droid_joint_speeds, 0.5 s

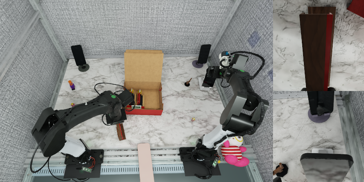R joints -26 95 72 -21 -17 -14, 435 -460 179, 74 -5 -67, -7 -100 0, 92. L joints -48 84 58 -64 1 -61, 159 128 82, -1 -1 -100, 22 -97 0, 22. Camera -144 30 856, 55 -1 -84, -2 -100 0

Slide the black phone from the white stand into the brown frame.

[0.00, 0.00, 0.00, 0.00, 0.00, 0.00, 0.07, 0.00, -0.04, 0.22, -0.27, 0.00, 0.01, 1.00]
